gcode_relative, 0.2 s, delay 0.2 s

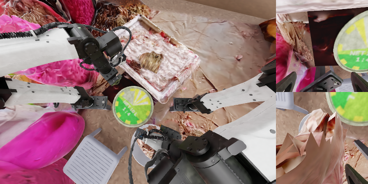R -180 -80 492, -11 16 -98, 92 -36 -17, 74. L 128 159 451, 1 -2 -100, -70 -71 1, 94. Camera -82 1 896, 27 2 -96, 3 -100 -2

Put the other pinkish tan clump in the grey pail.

T1 G91 G1 X-12.4 Y-4.0 Z-25.4 A-0.2 B-1.5 C3.4 S63.4
